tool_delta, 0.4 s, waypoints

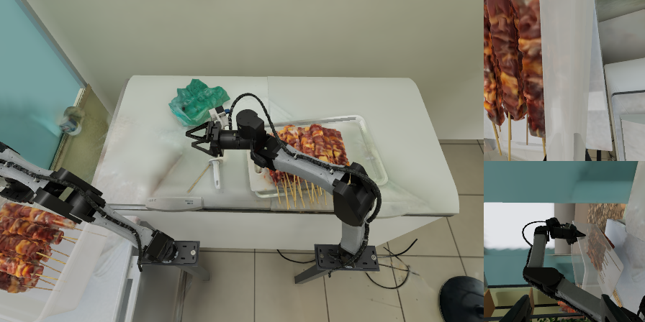R -156 659 429, -99 8 7, 8 100 4, 59. L -699 813 299, -27 94 -21, 22 27 94, 12. Camera 973, -1 88 47, 100 2 0

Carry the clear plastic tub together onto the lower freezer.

R500500500500500500500 L479459557520489490488
